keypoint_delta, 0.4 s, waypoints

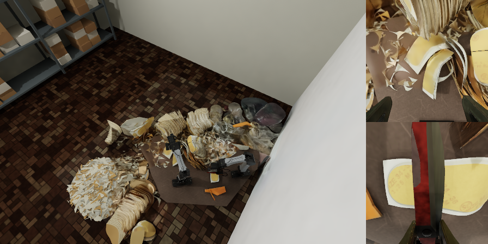R 356 1880 636, 0 100 1, 2 -1 100, 29. L -98 1652 821, -8 88 47, 99 1 16, 92. Camera 1973, 0 83 55, 100 0 0

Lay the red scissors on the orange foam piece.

R463516361509500513499500489 L500500500504500501496500499
